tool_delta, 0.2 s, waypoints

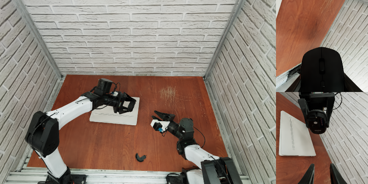R 81 723 425, -72 7 69, 40 -77 49, 25. L -45 710 478, 89 46 6, 38 -79 47, 58. Camera 900, -1 78 63, 100 2 0

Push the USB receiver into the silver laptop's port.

R508505517498499495499 L486519490494497503489
